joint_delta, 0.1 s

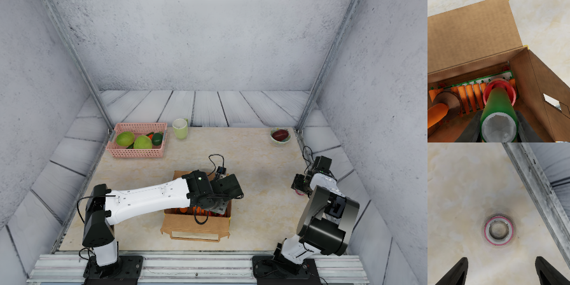R joints -29 87 48 -26 0 0, 296 -467 70, 37 -20 -91, -48 -88 0, 74. L joints -72 106 97 -66 -19 -50, 180 -65 186, 39 -14 -91, -33 -95 0, 35. Camera -145 -56 875, 66 0 -75, 0 -100 1

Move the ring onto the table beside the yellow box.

R500500500500500500499 L500500500501500502512
